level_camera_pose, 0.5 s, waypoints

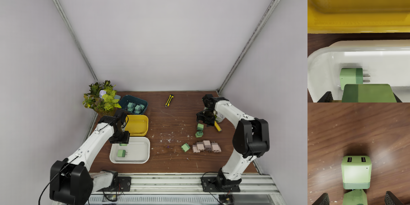R 343 732 399, 0 100 0, 93 0 -37, 65. L -209 697 260, -1 100 0, 100 1 -2, 60. Camera 799, -1 77 64, 100 2 0
R586683350500600500593500463065 L448674315499600500600501498060

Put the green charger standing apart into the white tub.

R586683350500600500593500463066 L447691315499600500600501498074
